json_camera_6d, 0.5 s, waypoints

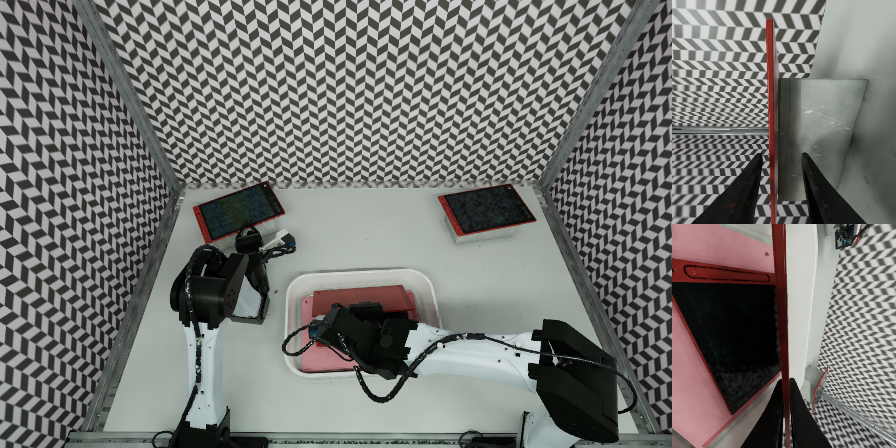R 57 188 827, -3 -20 98, -6 -98 -20, 5. L -235 15 1024, -26 -74 62, 5 63 77, 39. Camera 882, -2 -63 -78
{"right": {"position": [0.057, 0.188, 0.827], "rotation": [-0.998, 0.062, -0.019, -0.057, -0.978, -0.200], "gripper": 0.005}, "left": {"position": [-0.235, 0.015, 1.024], "rotation": [0.964, -0.231, 0.132, 0.046, 0.633, 0.773], "gripper": 0.039}}

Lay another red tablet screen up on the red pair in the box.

{"right": {"position": [0.058, 0.195, 0.837], "rotation": [-0.997, 0.073, -0.036, -0.065, -0.980, -0.186], "gripper": 0.000}, "left": {"position": [-0.239, 0.007, 1.022], "rotation": [0.963, -0.225, 0.151, 0.022, 0.623, 0.782], "gripper": 0.038}}
